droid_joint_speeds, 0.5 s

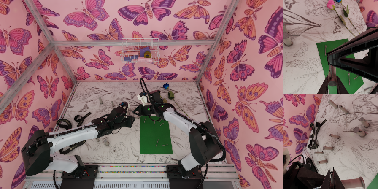R joints 30 89 60 -15 -38 30, 303 -10 179, 18 82 -55, 37 -57 -73, 4. L joints -51 81 50 -9 -4 -41, 266 -2 157, 54 -55 -64, -29 -83 47, 13. Camera -126 -62 882, 63 1 -78, 0 -100 -1

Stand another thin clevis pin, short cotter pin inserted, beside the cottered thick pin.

[0.02, -0.03, -0.04, 0.04, 0.02, -0.17, 1.00, 0.00, 0.00, -0.01, 0.02, 0.00, 0.21, 1.00]
